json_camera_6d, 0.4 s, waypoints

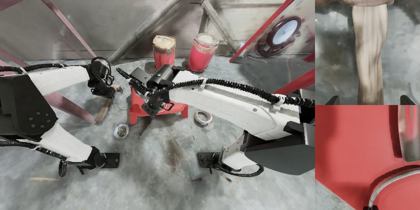R -23 21 450, -14 32 94, 65 -68 34, 4. L -333 -60 604, -15 33 93, 97 25 7, 60. Camera 564, -1 -47 -88
{"right": {"position": [-0.023, 0.021, 0.450], "rotation": [-0.744, -0.659, 0.113, 0.653, -0.679, 0.336], "gripper": 0.004}, "left": {"position": [-0.333, -0.060, 0.604], "rotation": [0.208, -0.909, 0.361, 0.966, 0.249, 0.071], "gripper": 0.060}}

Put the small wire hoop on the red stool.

{"right": {"position": [-0.024, 0.022, 0.453], "rotation": [-0.738, -0.669, 0.091, 0.655, -0.676, 0.337], "gripper": 0.000}, "left": {"position": [-0.336, -0.057, 0.622], "rotation": [0.198, -0.918, 0.345, 0.968, 0.237, 0.076], "gripper": 0.060}}
